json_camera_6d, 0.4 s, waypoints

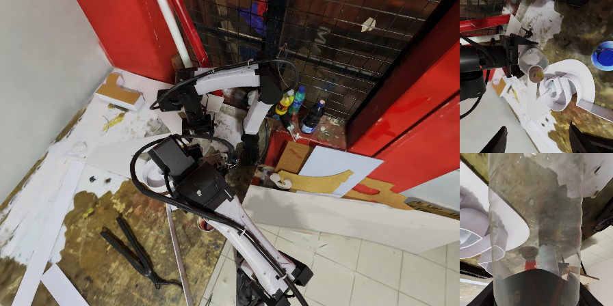R -108 -46 839, 10 72 69, 99 -16 3, 67. L -99 23 611, -13 -20 97, 26 94 23, 61. Camera 895, 0 -44 -90
{"right": {"position": [-0.108, -0.046, 0.839], "rotation": [-0.137, -0.677, 0.723, 0.986, -0.165, 0.032], "gripper": 0.067}, "left": {"position": [-0.099, 0.023, 0.611], "rotation": [0.957, -0.281, 0.067, 0.259, 0.938, 0.229], "gripper": 0.061}}

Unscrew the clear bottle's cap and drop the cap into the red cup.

{"right": {"position": [-0.115, -0.034, 0.820], "rotation": [-0.138, -0.625, 0.769, 0.987, -0.147, 0.057], "gripper": 0.052}, "left": {"position": [-0.100, 0.019, 0.615], "rotation": [0.962, -0.273, 0.022, 0.261, 0.937, 0.232], "gripper": 0.060}}
